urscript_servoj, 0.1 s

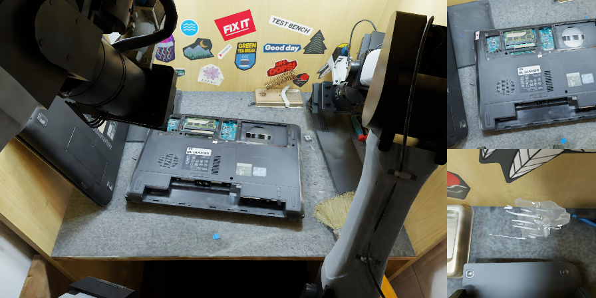R joints -19 122 80 -15 -18 -15, 502 -267 22, 60 12 -79, 6 -99 -11, 73. L joints -16 57 72 -68 -1 -2, 233 86 262, 58 -15 -80, -24 -97 0, 46. Camera -80 -2 550, 64 -1 -77, -1 -100 1
servoj([-0.3302, 2.1304, 1.4014, -0.2557, -0.3093, -0.2554]) # right
rq_move(53) # right
servoj([-0.2872, 0.9951, 1.2547, -1.1910, -0.0259, -0.0377]) # left
rq_move(128) # left

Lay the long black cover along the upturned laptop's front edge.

servoj([-0.3321, 2.0734, 1.4246, -0.2388, -0.3662, -0.1993]) # right
rq_move(82) # right
